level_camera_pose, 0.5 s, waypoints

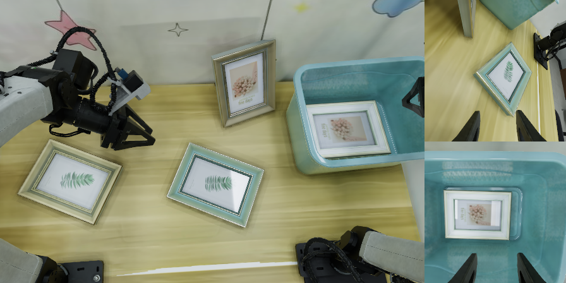R 404 487 251, -4 95 31, 99 0 12, 44. L -114 599 216, 84 52 -14, 26 -62 -74, 40. Camera 708, 4 95 32, 100 -4 0
R601622313496595531599500512044 L471650304584552486526438426040

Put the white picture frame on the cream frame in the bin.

R601619312496594533599500510044 L471650304584553486527438427040
